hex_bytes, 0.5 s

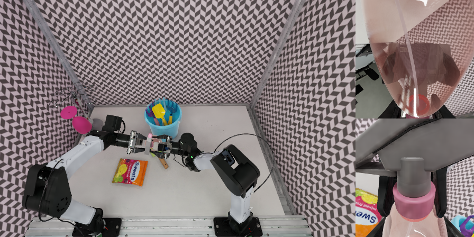R -134 684 416, -98 0 19, 16 -56 82, 62. L -136 651 392, 97 26 -5, 18 -54 82, 40. Camera 881, -1 77 64, 100 1 0

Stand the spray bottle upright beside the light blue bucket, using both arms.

7FD7F68038008008006457FE8017F97FA7FA802A21
